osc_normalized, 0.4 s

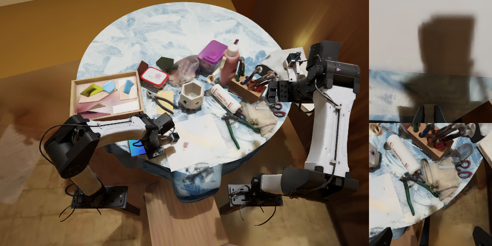R 274 -356 301, 44 2 -90, 0 -100 -2, 95. L 182 104 15, -1 1 -100, -93 -38 0, 12. Camera -127 -16 857, 48 -1 -88, -1 -100 1

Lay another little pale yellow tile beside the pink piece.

[0.000, 0.000, 0.000, 0.000, 0.000, 0.000, -1.00, 0.018, -0.020, 0.107, 0.016, 0.009, 0.003, 1.00]
